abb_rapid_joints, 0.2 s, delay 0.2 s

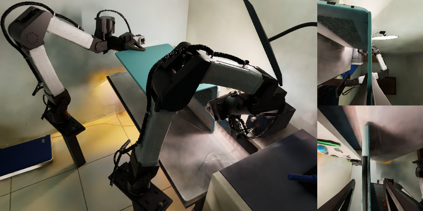R joints -30 106 82 -72 -51 76, 346 -276 148, 34 71 -62, -93 36 -9, 62. L joints 1 85 45 29 76 -82, 339 72 247, 26 -97 -4, 5 -3 100, 6. Camera -214 -503 632, 57 51 -65, 66 -75 0
T_ROB_R: MoveAbsJ [-29.9,105.9,82.4,-72.1,-51.3,76.4], vmax, fine, tool0;
T_ROB_R: g_MoveTo 61.9;
T_ROB_L: MoveAbsJ [1.1,84.7,45.1,29.4,75.8,-82.3], vmax, fine, tool0;
T_ROB_L: g_MoveTo 6.0;

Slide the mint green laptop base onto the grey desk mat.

T_ROB_R: MoveAbsJ [-27.4,105.1,80.4,-65.6,-51.6,81.0], vmax, fine, tool0;
T_ROB_R: g_MoveTo 25.6;
T_ROB_L: MoveAbsJ [1.1,84.5,45.1,29.0,75.8,-82.1], vmax, fine, tool0;
T_ROB_L: g_MoveTo 0.0;
